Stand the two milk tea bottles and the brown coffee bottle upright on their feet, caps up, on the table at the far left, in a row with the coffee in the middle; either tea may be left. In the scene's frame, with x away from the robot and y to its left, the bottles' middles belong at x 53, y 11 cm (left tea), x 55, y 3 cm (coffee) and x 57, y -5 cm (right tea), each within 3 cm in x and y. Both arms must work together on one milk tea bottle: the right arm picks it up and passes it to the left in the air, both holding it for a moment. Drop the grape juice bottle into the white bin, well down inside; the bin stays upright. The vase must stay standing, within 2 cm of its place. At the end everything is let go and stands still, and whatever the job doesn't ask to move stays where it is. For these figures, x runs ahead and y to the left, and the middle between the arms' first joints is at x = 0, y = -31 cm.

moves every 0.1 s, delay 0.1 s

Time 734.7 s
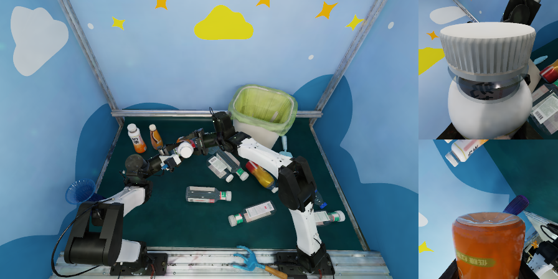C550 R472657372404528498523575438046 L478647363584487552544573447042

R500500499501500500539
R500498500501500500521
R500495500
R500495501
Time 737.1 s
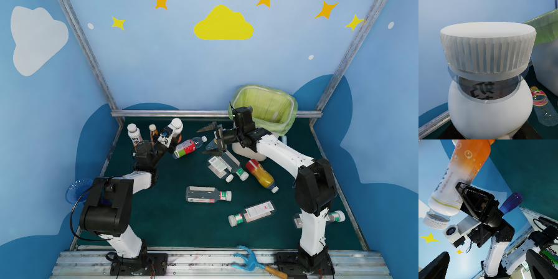C550 R491652372404527498523576439084 L463655397545495589585532459043

L481516533488483490500
L485514529490486491500
L484516530490485491500
L482519532490483490500
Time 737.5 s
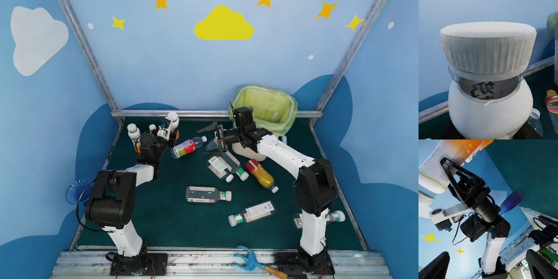C550 R491652372404527498523576439084 L458658405532500595592523468043

L486517528492486492500
L487525525492486492500
L488533522491486491500
L490535523492486492500
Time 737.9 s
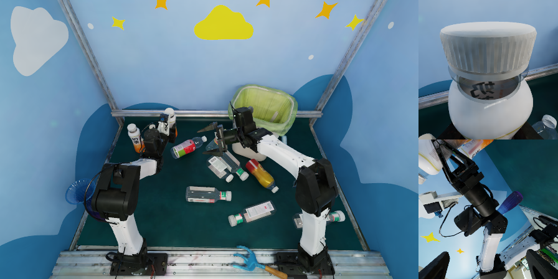C550 R491652372404527498523575438084 L453664415517507598598512482043

L493536519493488493500
L495532513495491494500
L497526509497493495500
L498520507499494496500
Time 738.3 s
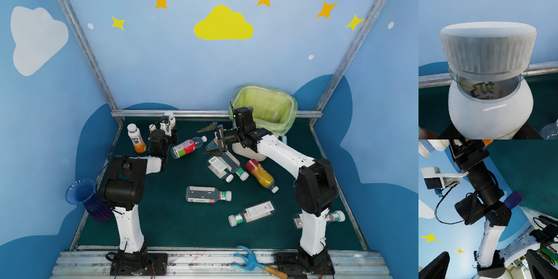C550 R491652372404527498523575438084 L451676419507516598600506492043

L500514507501496497500
L502507506502497497500
L502504506503498498500
L502501505504498498500
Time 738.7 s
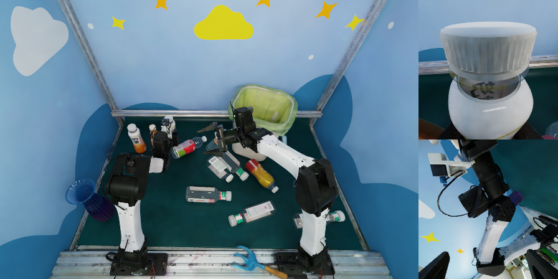C550 R491652372404527498523575438084 L450682420503519598600504496043

L503502505504498498500
L503504504503499498500
L503505505503499498500
L503502504503499499500
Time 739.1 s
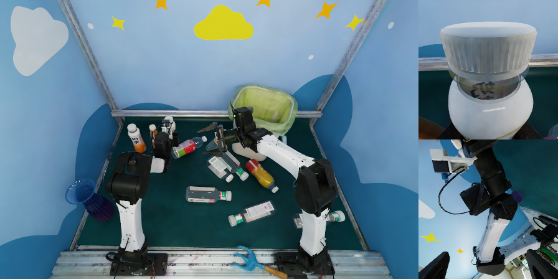C550 R491652372404527498523575438084 L450684421502520598600502498043

L503498504504500499500
L503496503504500499500
L504495503504500499500
L504495503504500499500
L504495503504501500500
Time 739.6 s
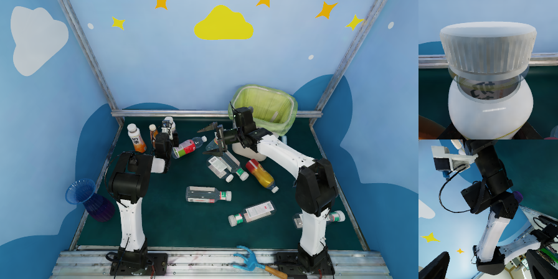C550 R491652372404527498523575438084 L450685421501520598600502499043

L503496502503501500500
L502498501
hold
hold
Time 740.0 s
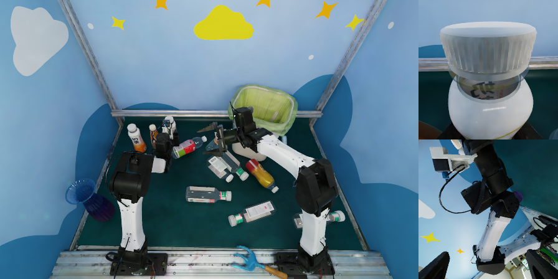C550 R491652372404527498523575438084 L451684422501517598600501499043

hold
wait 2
L499506500
L499511500501500500500
L499515499
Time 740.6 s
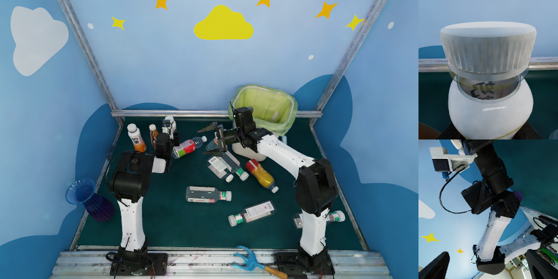C550 R491652372404527498523575438084 L451685422501517599600501498043

L499516499
L498509498
L499504497
L499502497
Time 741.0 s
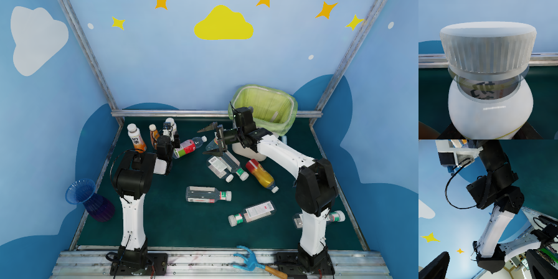C550 R491652372404527498523575438084 L451688422501516599600501498043

L498503497
L498505496499500501531
L498505496499500501531
L498505496499499501517
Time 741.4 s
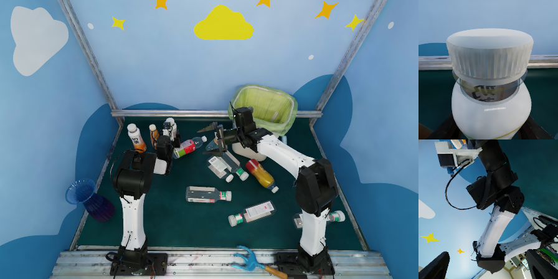C550 R491652372404527498523575438084 L451687422501514599600501498064

L498507496
L499507497
L500504499
L500502499
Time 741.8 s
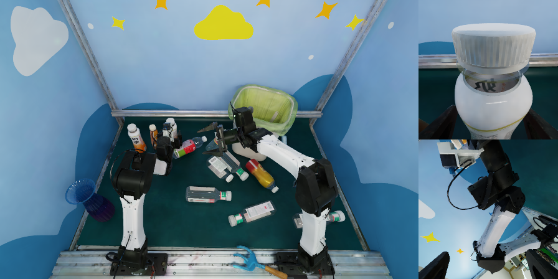C550 R491652372404527498523575438084 L451688422501515599600501498072

L500502500
L500500494497500501500
L500497488496500500500
L500490475492500500500
L501477469491500500500
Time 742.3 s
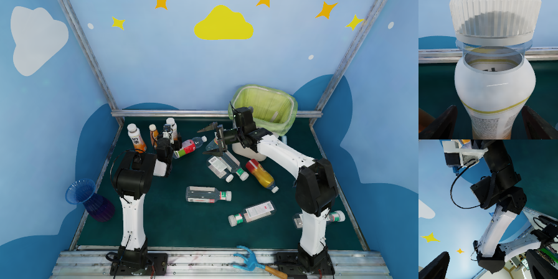C550 R491652372404527498523575438084 L450692419501519598600502498072

L501469474494500499500
L501471478495500499500
L500486479492500499500
L500497478490500499500
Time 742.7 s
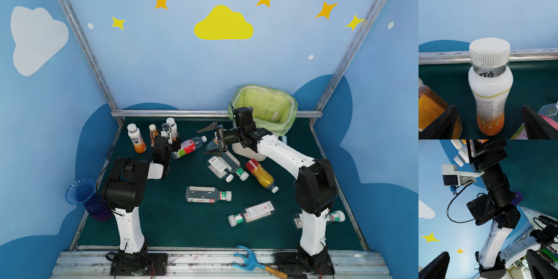C550 R491652372404527498523575438084 L451683411501523597600503498072

L500496480491500499500
L500493484493499498500
L500493487495499498500
L500493488496499498500
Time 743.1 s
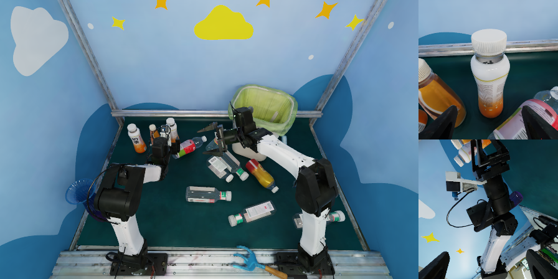C550 R491652372404527498523575438084 L451682406501531595600504497072

L500493488496499498500
L500492488496499498500
L500490488497499498500
L500491490497499498500
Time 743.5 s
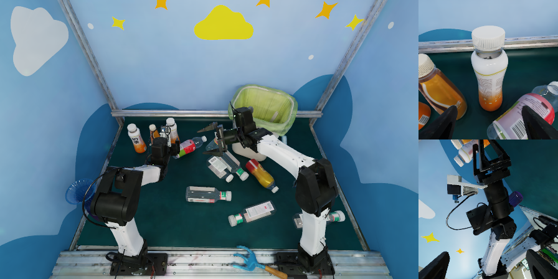C550 R491652372404527498523575438084 L451682404501534594600504497072

L500493493498499498500
L500494495498499497500
L500494496
L500493496
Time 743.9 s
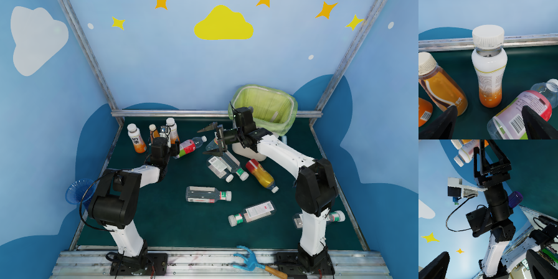C550 R491652372404527498523575438084 L451682403501536593600504497072

L500491497
L500491498
L500495499
hold
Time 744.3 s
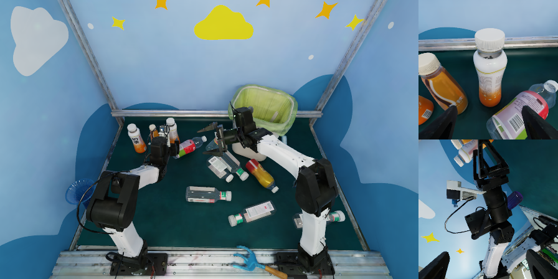C550 R491652372404527498523575438084 L450680402501536593600502498072

hold
hold
hold
hold
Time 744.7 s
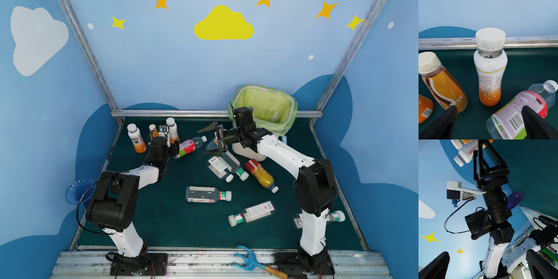C550 R491652372404527498523575438084 L450680402501536593600502498072

hold
hold
hold
hold
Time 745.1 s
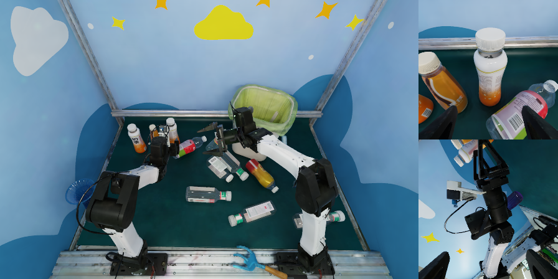C550 R491652372404527498523575438084 L450680402501536593600502498072

hold
hold
hold
hold
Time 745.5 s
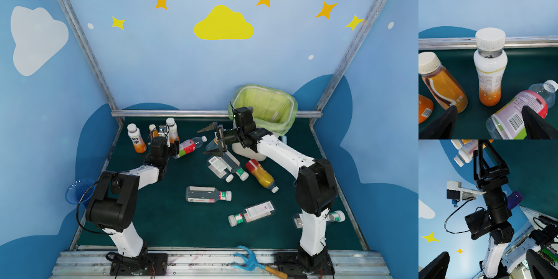C550 R491652372404527498523575438084 L450680402501536593600502498072

hold
hold
hold
hold
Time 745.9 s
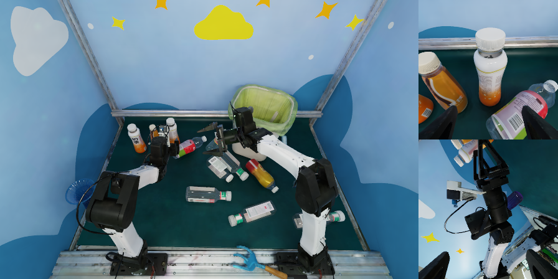C550 R491652372404527498523575438084 L450680402501536593600502498072

done
